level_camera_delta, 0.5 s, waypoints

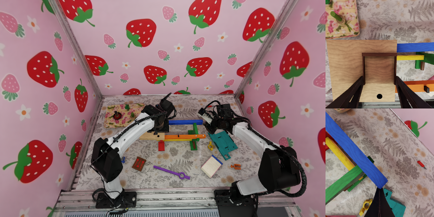R 259 753 484, -36 80 49, 65 -16 74, 0. L -24 706 425, 0 95 32, 100 0 0, 68. Camera 893, 0 78 63, 100 0 0

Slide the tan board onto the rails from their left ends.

R499497501501500501500 L512503506501502497459
